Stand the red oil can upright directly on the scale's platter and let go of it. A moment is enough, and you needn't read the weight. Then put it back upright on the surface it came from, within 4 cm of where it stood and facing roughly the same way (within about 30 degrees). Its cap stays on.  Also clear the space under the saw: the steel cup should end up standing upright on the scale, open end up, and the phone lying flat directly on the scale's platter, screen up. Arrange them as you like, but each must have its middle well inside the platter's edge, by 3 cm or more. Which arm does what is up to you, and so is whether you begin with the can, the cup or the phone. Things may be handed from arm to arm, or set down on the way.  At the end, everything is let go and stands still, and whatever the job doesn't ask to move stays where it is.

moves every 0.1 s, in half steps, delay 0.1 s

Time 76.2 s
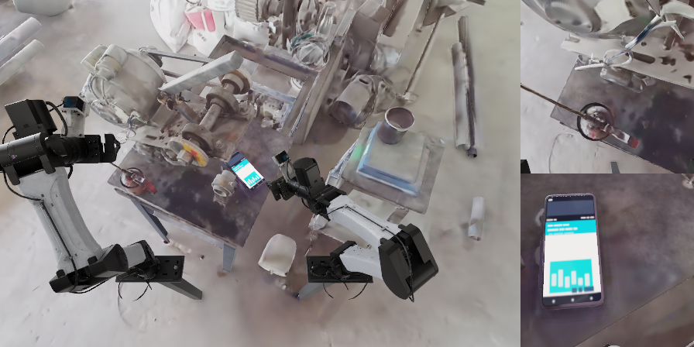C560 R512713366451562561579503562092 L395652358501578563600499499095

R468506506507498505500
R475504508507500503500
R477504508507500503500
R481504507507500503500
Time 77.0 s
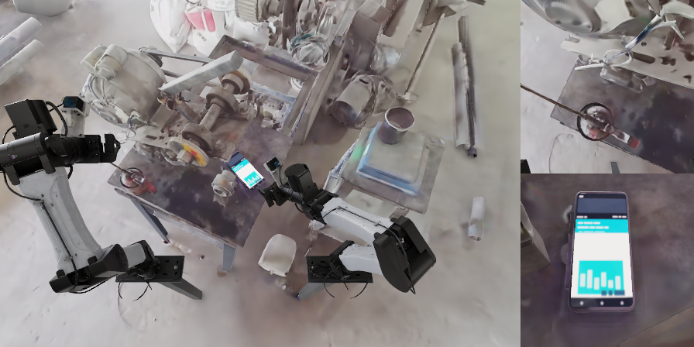C560 R506717363446561557574503567092 L395652358501578563600499499095

R492504510
R494502513504504499500
R497500515504506499500
R497500515504506499500
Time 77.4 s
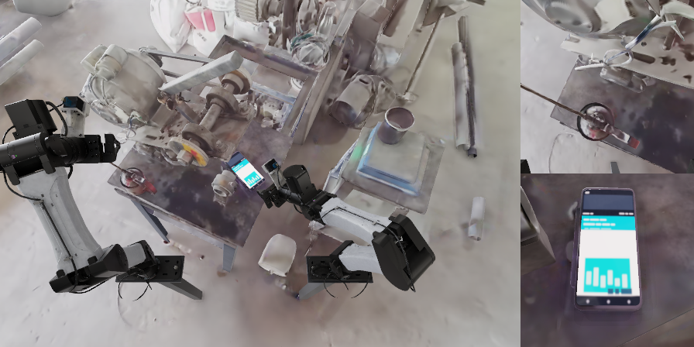C560 R505717363446562557574503567092 L395652358501578563600499499095

R497498515504506501500
R497498515504506501500
R496498513504504501500
R498494511
R497494507
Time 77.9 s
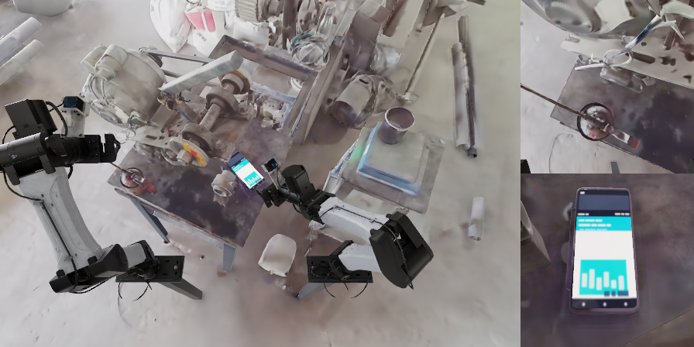C560 R505718364447561558575502566092 L395652358501578563600499499095

R499494504
R498496502
hold
hold
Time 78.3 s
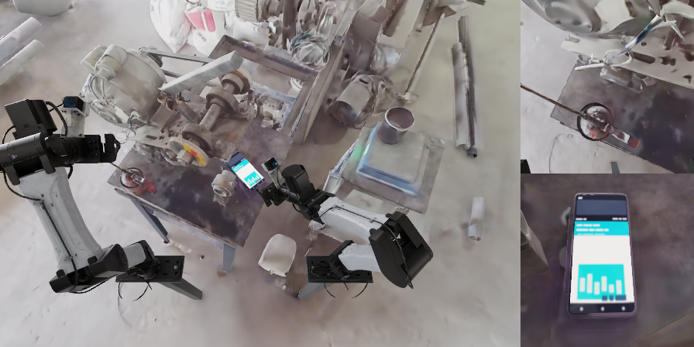C560 R505717365447561559575502566092 L395652358501578563600499499095

R490494510505500503500
R479490520510500508500
R469496532512498510500
R462500539512498512500
R459508542510498512500
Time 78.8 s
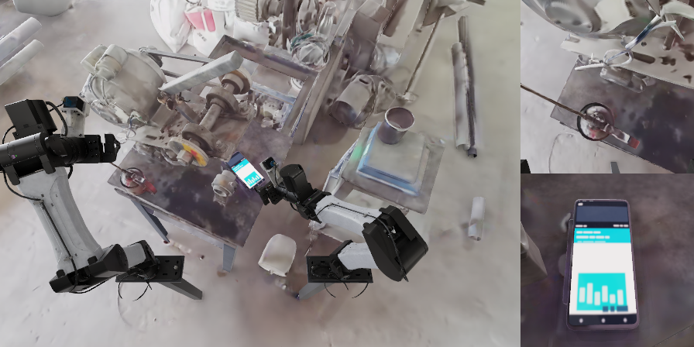C560 R502720368446559560575502566092 L395652358501578563600499499095

R457506542512498512500
R453502545513498514500
R449502546513498514500
R451506545510498512500
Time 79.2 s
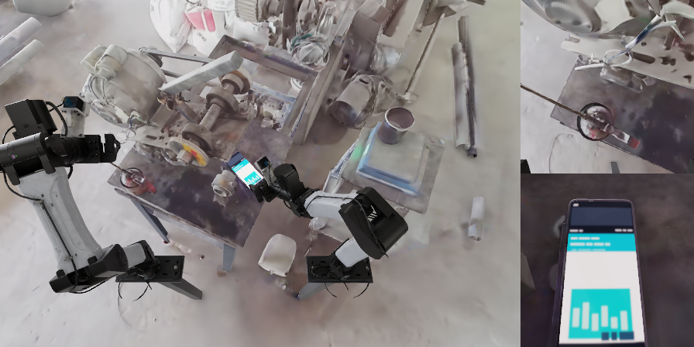C560 R497726373445557561575503566092 L395652358501578563600499499095

R455512543508498511500
R462514535505498507500
R465516531505498505500
R470514526503498504500
